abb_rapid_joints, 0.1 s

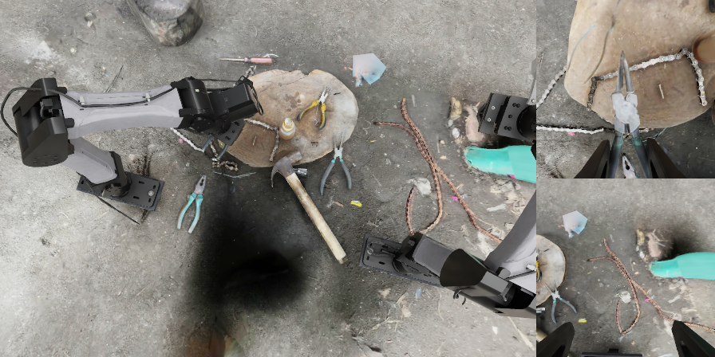R joints -13 76 98 -85 -6 -13, 274 -409 316, 45 2 -89, 3 -100 0, 92. L joints -57 89 62 -51 -10 -37, 196 129 101, 25 -7 -96, -33 -94 -2, 34. Camera -97 -49 979, 21 6 -98, 26 -97 0
T_ROB_R: MoveAbsJ [-12.6,76.3,97.9,-84.5,-6.0,-12.8], vmax, fine, tool0;
T_ROB_R: g_MoveTo 92.0;
T_ROB_L: MoveAbsJ [-56.9,88.5,61.9,-51.2,-9.5,-36.6], vmax, fine, tool0;
T_ROB_L: g_MoveTo 34.5;

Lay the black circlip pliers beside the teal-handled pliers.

T_ROB_L: MoveAbsJ [-63.2,82.9,58.3,-52.3,-12.4,-48.0], vmax, fine, tool0;
T_ROB_L: g_MoveTo 0.0;
